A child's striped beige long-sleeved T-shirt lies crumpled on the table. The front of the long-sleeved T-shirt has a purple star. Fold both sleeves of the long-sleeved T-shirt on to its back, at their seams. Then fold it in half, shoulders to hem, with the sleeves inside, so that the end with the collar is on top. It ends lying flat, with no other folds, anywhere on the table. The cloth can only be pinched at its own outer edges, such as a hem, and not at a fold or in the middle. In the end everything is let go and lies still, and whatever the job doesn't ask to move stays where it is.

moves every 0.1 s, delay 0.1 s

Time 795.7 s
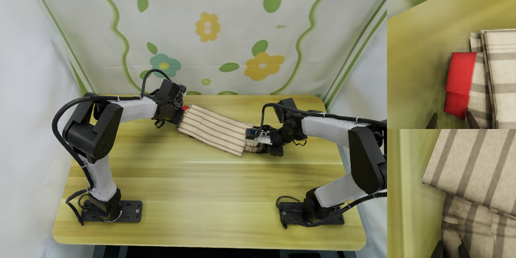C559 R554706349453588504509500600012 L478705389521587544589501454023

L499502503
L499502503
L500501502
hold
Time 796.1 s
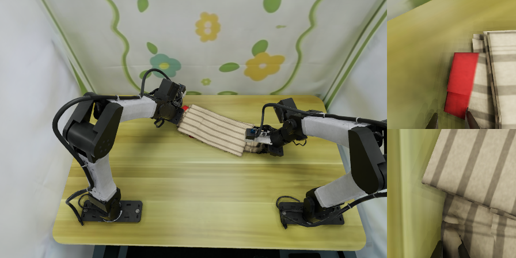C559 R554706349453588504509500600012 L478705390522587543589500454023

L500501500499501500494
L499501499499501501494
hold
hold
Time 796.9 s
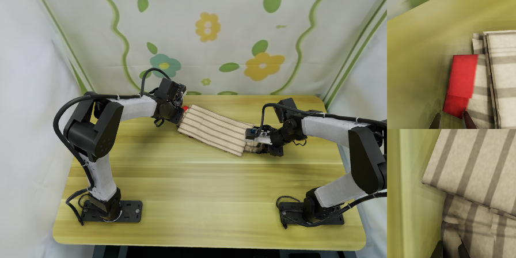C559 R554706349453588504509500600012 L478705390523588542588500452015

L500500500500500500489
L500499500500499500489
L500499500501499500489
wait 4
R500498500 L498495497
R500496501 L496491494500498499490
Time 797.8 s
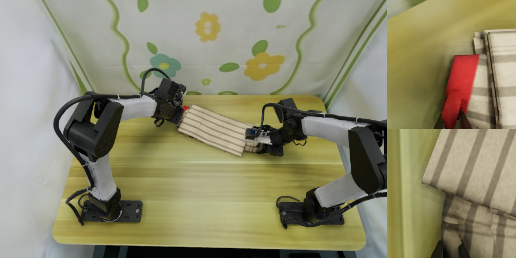C559 R554706349453588504509500600012 L478705390523588542588500452012

R499491502500498500490 L490479488500496500490
R498486504 L486468481501494500490
R496480508503497502490 L484457482503492499490
R494474510504496503490 L483452485505491498490
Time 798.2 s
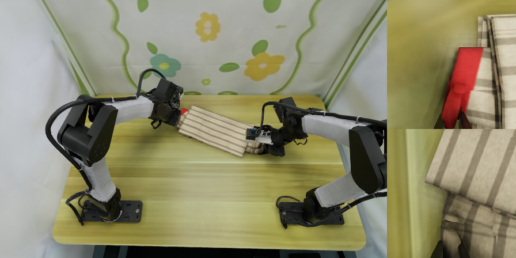C559 R556705347456590500509504600012 L474702384520590539589500455012

R493477510505496503490 L487462490505493498490
R492468512506496504490 L483463488505491499490
R491459511505495504490 L477462484503489499490
R488448514507494505490 L471454482504487499490
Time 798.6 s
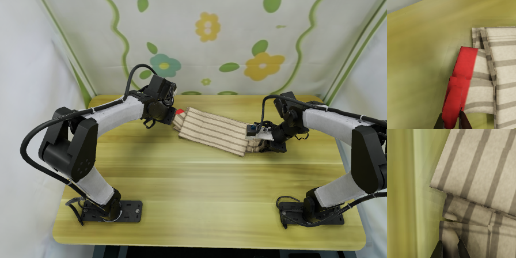C559 R556701348457590497507506600012 L471692380518589542592500460012

R487443516508493505490 L468449486505486499490
R486440515509493506490 L466450487506485499490
R486440515509493506490 L467448491507485499490
R486439515511493506490 L468442498510486498490
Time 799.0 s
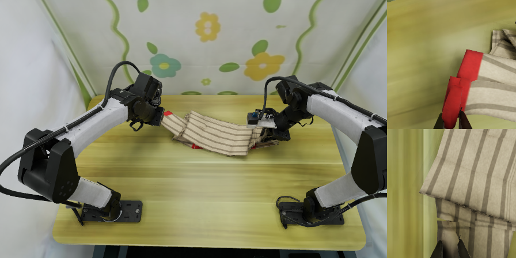C559 R555685351458590495503507600012 L459680370511591540596501473012

R486439516512493505490 L468439503512486498490
R486440517513492505490 L466440506513486498490
R485441518513492504490 L464441506512487498490
R486445519513493504490 L465443507512488498490
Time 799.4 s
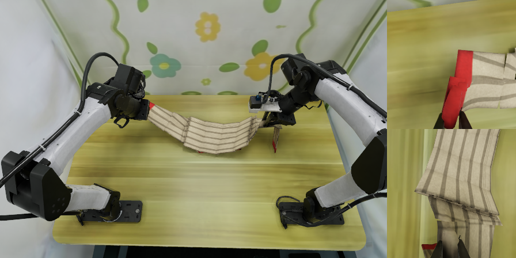C559 R553666357457590501498499600012 L449667369505589546599501487012

R487447519513493503490 L467444508513490499490
R489451520512494503490 L474450510512493500490
R489454522512494503490 L478454511511496500490
R490464519510495503490 L484462510510499501490
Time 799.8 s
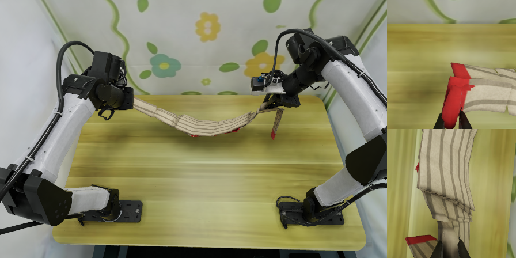C559 R552651363456590508495489599012 L439654371501585552600500499012

R492473514508495502490 L489470509508501501490
R493478509507496502490 L494477507506502500490
R494481508506496502490 L496479506505502500490
R494483506506497503490 L496481505505502500490
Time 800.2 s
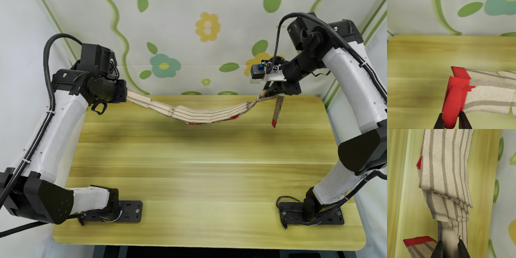C559 R551644369457589512492484598012 L436649374500583556600500500012

R494485504505497503490 L497482505505501500490
R494485503505497503490 L497482505505501500490
R494485503505497503490 L497481505505501500490
R494485504505497503490 L496481505505501500490
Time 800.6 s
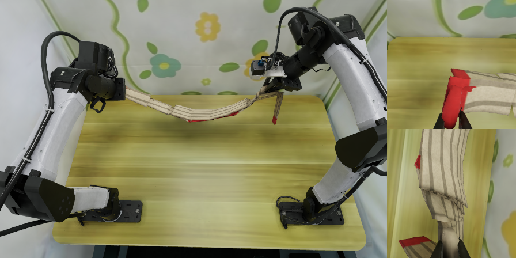C559 R551642370456589513491481598012 L435648375500582557600500500012

R494486503504497502490 L497481504505501500490
R494488502504498502490 L498483503505501500490
R495490500503498503490 L498485502504501500490
R495491499503498503490 L498485502504501500490
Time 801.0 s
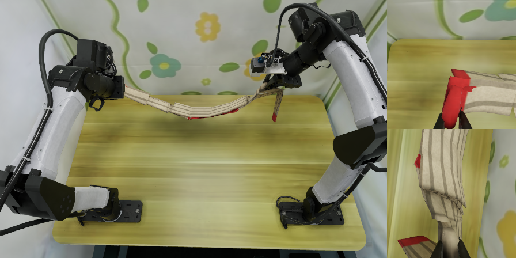C559 R550640372457589514491480598012 L434647375500582557600501500012

R494491499503498503490 L498485502504501500490
R494491499503498503490 L499485502505501500490
R494491499503498503490 L499488501504501500490
R495492499503498503490 L499492500
